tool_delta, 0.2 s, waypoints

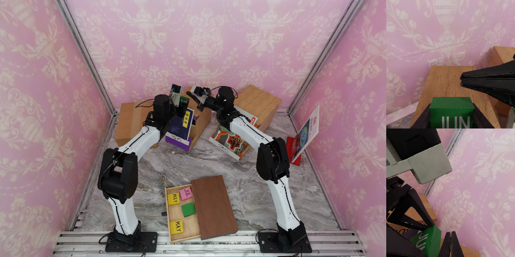R -19 569 679, -87 -6 49, 45 -52 73, 0. L -47 606 673, 45 19 87, 89 1 -46, 46. Camera 885, 0 77 63, 100 0 0

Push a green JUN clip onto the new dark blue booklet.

R486495509498495501500 L489502501499495499454
